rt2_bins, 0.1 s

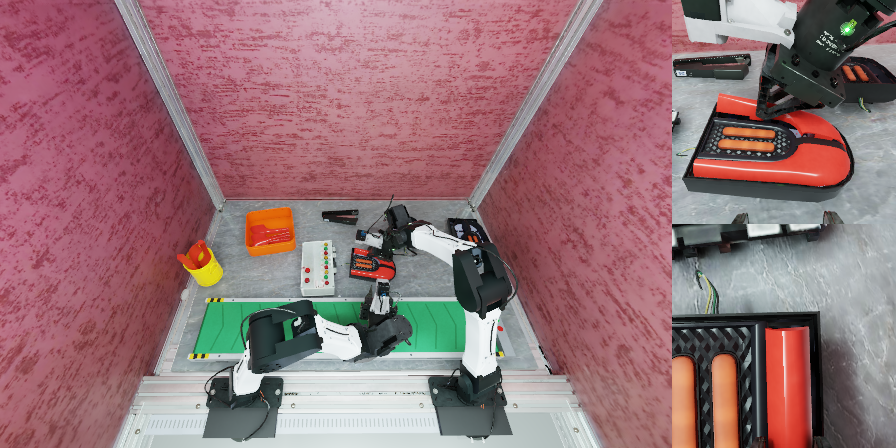R 428 -70 68, 23 50 -83, 97 -18 16, 21. L 256 -70 121, 97 -10 -21, -11 -99 0, 34. Camera -120 67 892, 64 -1 -77, -1 -100 1

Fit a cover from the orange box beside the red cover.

0 128 128 128 128 128 128 161 128 128 128 128 128 128 160
